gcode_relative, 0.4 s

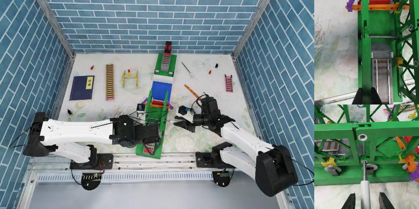R 176 -108 110, 19 84 -52, 97 -22 -1, 32. L 104 62 180, 51 -13 -85, -19 -98 3, 11. Camera -171 13 890, 49 -3 -87, -1 -100 2

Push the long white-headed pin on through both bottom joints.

T1 G91 G1 X-0.9 Y2.9 Z-8.5 A-0.3 B0.7 C0.0 S31.6
T2 G91 G1 X0.0 Y0.0 Z0.0 A0.0 B0.0 C0.0 S0.0
